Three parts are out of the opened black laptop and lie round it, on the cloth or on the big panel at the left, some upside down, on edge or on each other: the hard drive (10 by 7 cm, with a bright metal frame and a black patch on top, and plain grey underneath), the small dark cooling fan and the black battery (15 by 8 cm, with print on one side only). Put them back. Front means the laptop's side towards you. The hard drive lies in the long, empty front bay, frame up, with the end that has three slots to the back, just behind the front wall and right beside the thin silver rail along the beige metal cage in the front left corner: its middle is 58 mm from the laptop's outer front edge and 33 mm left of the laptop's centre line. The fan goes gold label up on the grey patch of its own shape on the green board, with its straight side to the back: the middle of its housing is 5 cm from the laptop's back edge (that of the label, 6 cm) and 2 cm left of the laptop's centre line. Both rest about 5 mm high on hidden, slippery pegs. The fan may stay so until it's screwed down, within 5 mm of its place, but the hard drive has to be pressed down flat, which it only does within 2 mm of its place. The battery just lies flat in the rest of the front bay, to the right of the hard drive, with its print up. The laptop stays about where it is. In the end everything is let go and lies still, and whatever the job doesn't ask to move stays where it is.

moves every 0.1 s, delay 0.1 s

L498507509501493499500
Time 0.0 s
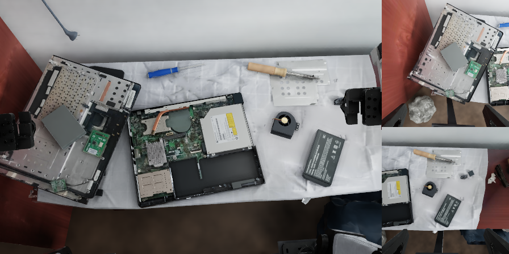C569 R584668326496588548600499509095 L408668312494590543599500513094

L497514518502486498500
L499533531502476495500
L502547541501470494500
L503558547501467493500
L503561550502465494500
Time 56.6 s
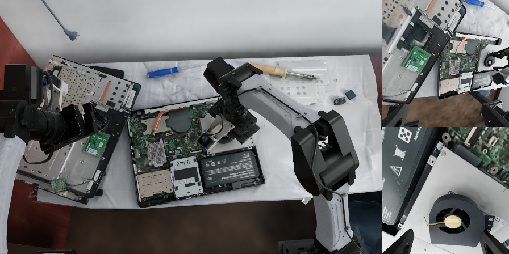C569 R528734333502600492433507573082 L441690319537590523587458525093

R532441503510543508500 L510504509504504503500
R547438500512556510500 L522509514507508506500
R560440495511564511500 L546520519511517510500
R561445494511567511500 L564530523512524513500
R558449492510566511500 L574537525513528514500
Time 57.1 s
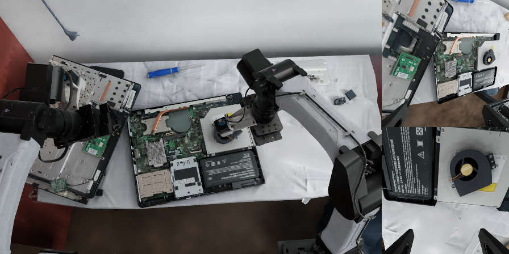C569 R542718327494600496478502598082 L451692321535590524592462509093

R557451492510565511500 L576539527515528514500
R557451492510565511500 L575538527517529514494
R559452491510564511500 L575535527518530513494
R559452490510563511500 L576532529519530512495
R560453490510561511500 L579527532521531510500
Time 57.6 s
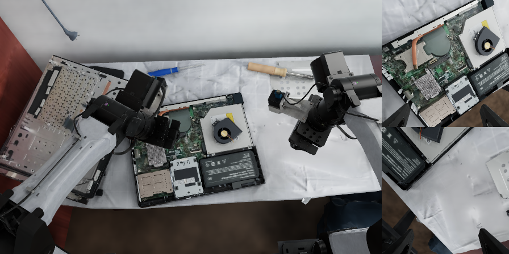C569 R564703320487599509554500584082 L484709326529594519591479466087

R550459495511549509500 L580526530521531508500
R541463500513538506500 L580527528520531508500
R524470507513523503500 L565524523516524506500
R514474511513513501500 L551520518513518504500
R508477514513507499500 L526510513509510502500
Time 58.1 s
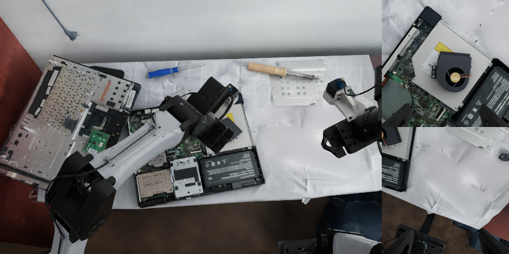C569 R580696316486598516589506546082 L517723333529593524570496429086

R508478514513506499500 L512502512507505501500
R508478515513505498500 L504499511505502501500
R508478515513505498500 L503499510504501500500
R507480513512504498500 L503500509503500500500
R506487511509503498500 L502502508
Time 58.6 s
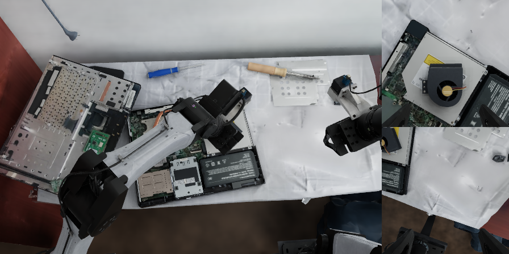C569 R580692317486597521590503544082 L520723334530592526567499426086

R504494507505501499500 L502502507
R502499505 L501502505
R501501503 L500501503
L499500502
hold
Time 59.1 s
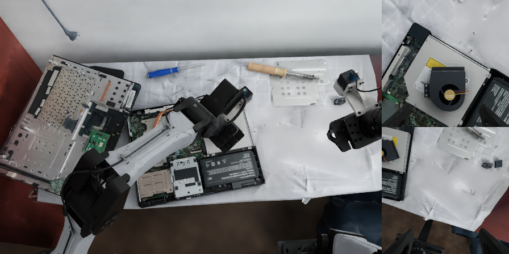C569 R581690319488595528591500542082 L520723335529592528567501426086

hold
hold
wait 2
L508505502500500498500
L516511505501500497500
L519520507
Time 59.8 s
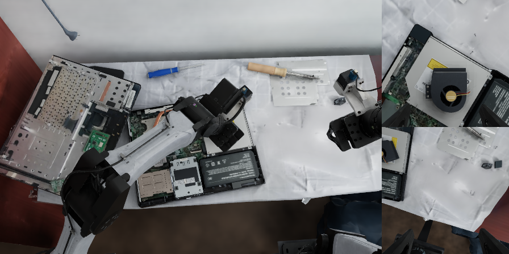C569 R581690320488595528591500542082 L521724336530591528567501426086

L519527507
L513524504
L510517502499500499500
L508506500
L507500499
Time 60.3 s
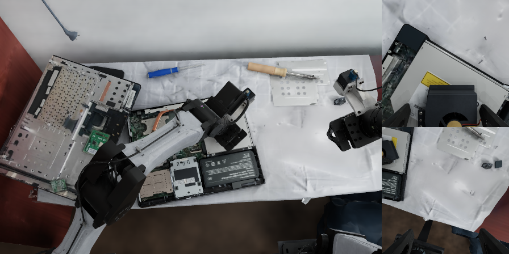C569 R581690320487595528591500542082 L524734340529591528567501426086

L505498499
L504499498
L504500497
L503500497
L503501497
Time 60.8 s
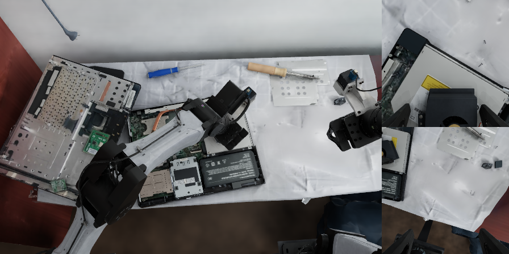C569 R581690320487595528591500542082 L525733340530591529567501426086

L502501498
L501501498
hold
hold
L500501499500500500460
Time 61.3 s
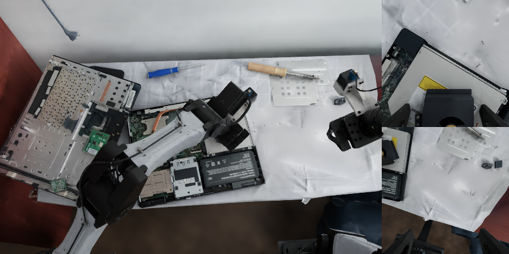C569 R581690320487595528591500542082 L525733340530591529568501426086

L500501499500500500460
L500501500500500500460
L499501500500500500460
L499501500500500500460
L499501500500500500460
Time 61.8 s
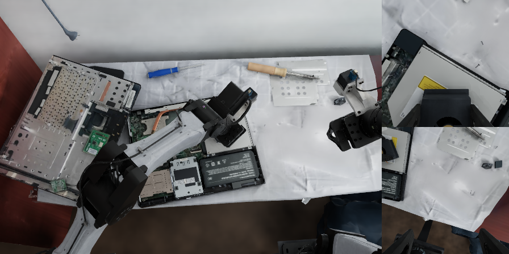C569 R581690320487595528591500542082 L526733340531591529568500426059

hold
hold
L499501499
L498501499
L498502499
L498501499
L499501499
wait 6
L496495498498499502490
L494488496497498503490
L487478500497490503490
L480469505497482502490
L466468514498467501490
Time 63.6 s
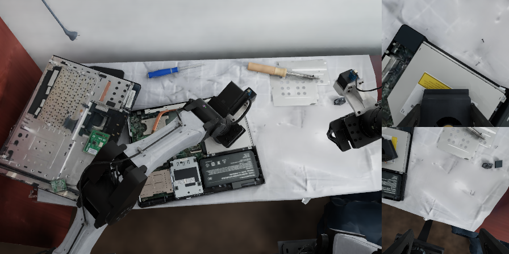C569 R581690320487595528591500542082 L524733339528592527570499429060

L455468521500456500490
L444469527502449499490
L437472529504446499490
L436476527506446499490
L439478526507448498490
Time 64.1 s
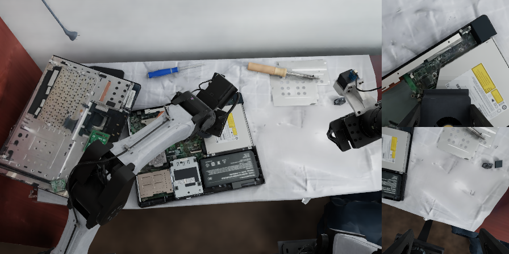C569 R581690320487595528591500542082 L508730344511593534596499472060

L449484522508457498490
L458489520508465498490
L472494513507478500490
L485497508506489500490
L494492507506495500490
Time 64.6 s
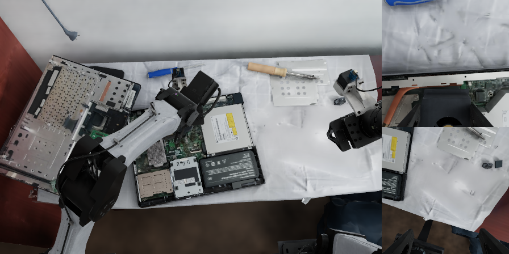C569 R581690320487595528591500542082 L492733348494593537599501515060

L497488508505497500490
L498483509506497500490
L498483508505498500490
L497483508505498500490
L497483508505498501490
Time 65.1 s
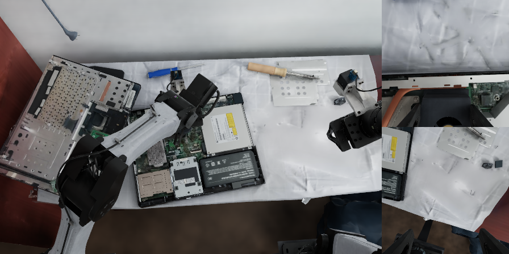C569 R581690320487595527591500542082 L491734348493592538599500517060

L498484507505498500490
L499484506504499500490
L500486505503499499490
L501489504
L500495502
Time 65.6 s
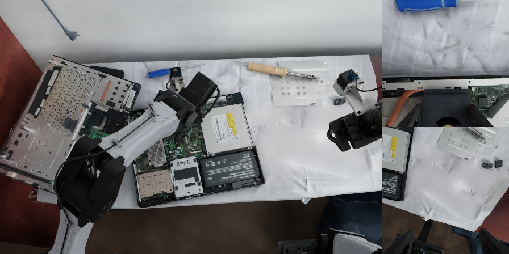C569 R581690320487595527591500542082 L491730350493590542598500518060

hold
L498503498
L498503499
L499503499
L500502499
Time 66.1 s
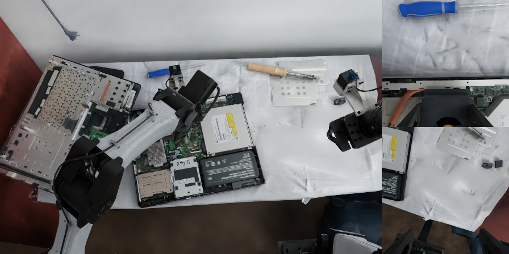C569 R581690320487595527591500542082 L491730350492591542598500518060

L501502499
L501502499
L501502499
L501502499
L501502499
L501504500
L501505500
L501508500
L500511500
L500513499
L499516498
L498515497
L498513497
L499511499
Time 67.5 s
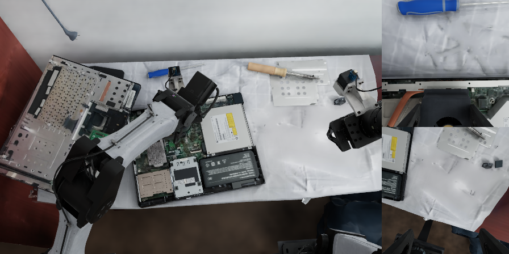C569 R581690320487595527591500542082 L491731350492590542598500519060

L499510499
L499511498
L498511498
L499510498
L499507499
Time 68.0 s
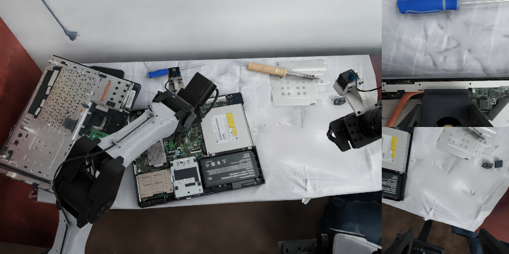C569 R581690320487595527591500542082 L490732350493590542598499519060

L500505500
L500505499
L499505499
L499505499
L499504499
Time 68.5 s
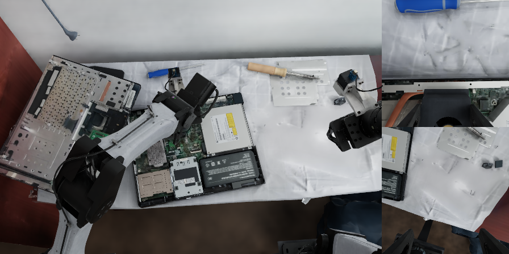C569 R581690320487595527591500542082 L490733350493590542598499519060

L499503499
hold
hold
hold
hold
L500500500500500500516
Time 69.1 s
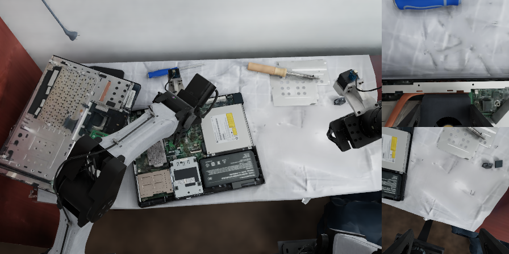C569 R581690320487595527591500542082 L490734350492591541598500519060

L500500500500500500516
L500500500500500500514
hold
hold
hold
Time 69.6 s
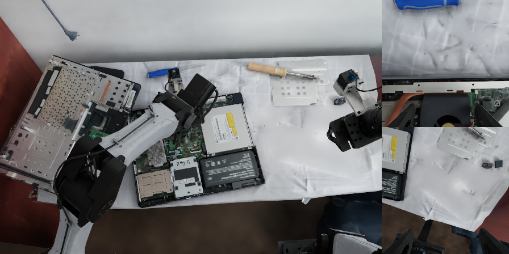C569 R581690320487595527591500542082 L490734350492591541598500519074

L499498499
L499496498499500501500
L498490497
L498484497
L500476500
L503469504502500498500
L504470505503500498500
L503477502
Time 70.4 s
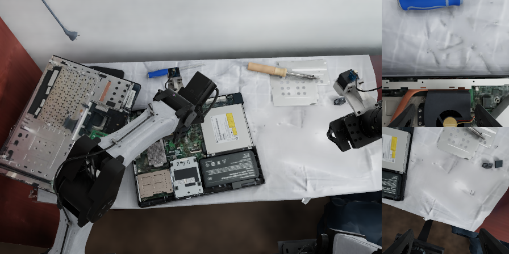C569 R581690320487595527591500542082 L490732349491591540598501519074

L501481501
L502481502
L503480503503500498500
L503480503503500498500
L503481503503500498500
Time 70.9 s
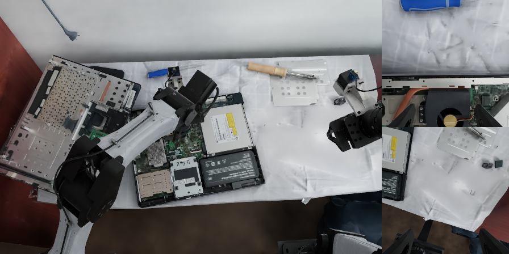C569 R581690320487595527591500542082 L490731349491592539598502519074

L502485502502500498500
L501489501
L500495500
hold
L500502499
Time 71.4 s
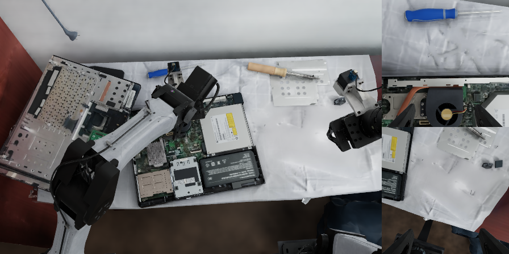C569 R581690320487595527591500542082 L490726350493591542598500519074

L500502499
L500502500
L500502500
L500502500
L500502500
L500502500
hold
L500502500
L498495498499500501500
L497489495498500502500
L491473490
L487460486499501500500
L471455472499502500500
L458454461499502499500
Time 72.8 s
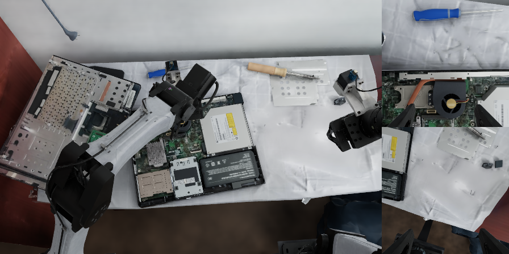C569 R581690320487595527591500542082 L488719347492591540598501518074

L445463447497503501500
L441472442495503503500
L442478440493504504500
L442481440492504504500
L443481441493504503500
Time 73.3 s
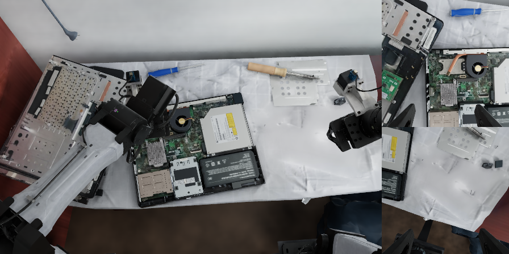C569 R581690320487595527591500542082 L468701328494592540599499517074

L443481442493504503500
L456485455495503502500
L467490467497502502500
L483502481496502503500
L492509489495502503500
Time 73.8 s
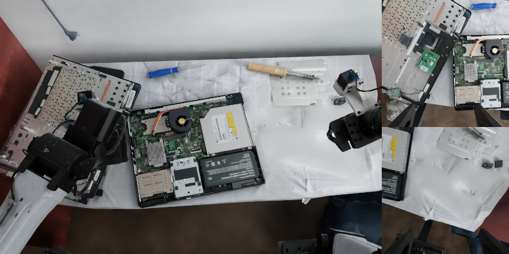C569 R581690320487595527591500542082 L450689311496591541599497517074

L498511495495502503500
L499511497495502502500
L499510497496501502500
L499510498496501502500
L499509498497501502500
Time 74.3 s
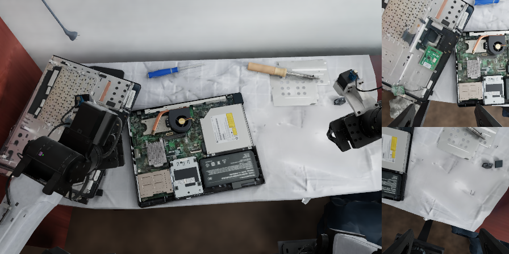C569 R581690320487595527591500542082 L449690309495592539599498515074

L500507499
L500503500
hold
hold
hold
